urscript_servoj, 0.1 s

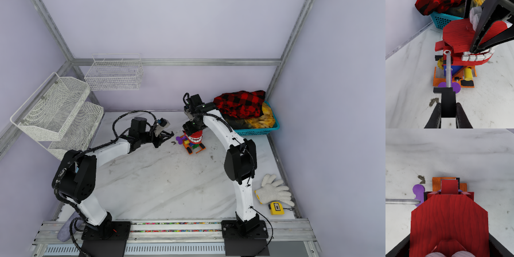R joints 26 121 117 -63 -2 -5, 445 -83 173, 32 19 -93, 52 -85 0, 80. L joints -20 102 65 0 33 23, 416 52 158, 44 -75 -50, -86 -51 0, 17. Camera -105 -70 883, 62 -1 -79, -1 -100 1
servoj([0.4524, 2.1073, 2.0453, -1.1056, -0.0376, -0.0875]) # right
rq_move(32) # right
servoj([-0.3474, 1.7735, 1.1279, -0.0026, 0.5824, 0.4036]) # left
rq_move(208) # left

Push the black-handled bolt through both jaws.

servoj([0.4547, 2.1083, 2.0515, -1.1013, -0.0312, -0.0821]) # right
rq_move(149) # right
servoj([-0.3480, 1.7773, 1.1328, -0.0038, 0.5808, 0.4024]) # left
rq_move(255) # left
